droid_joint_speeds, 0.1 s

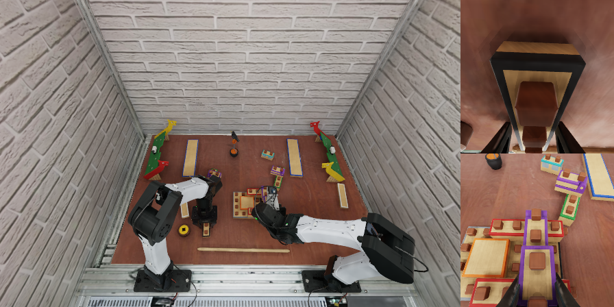R joints 58 83 38 -10 43 43, 264 -97 92, 79 -1 -62, 1 -100 2, 31. L joints -30 105 59 -57 7 -31, 206 165 16, -26 0 -97, 4 -100 -1, 43. Camera -118 65 903, 63 0 -78, 0 -100 0

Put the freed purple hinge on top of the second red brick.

[-0.02, 0.08, -0.04, 0.13, -0.01, -0.02, 1.00, 0.01, -0.10, 0.14, -0.25, 0.00, 0.01, 0.52]
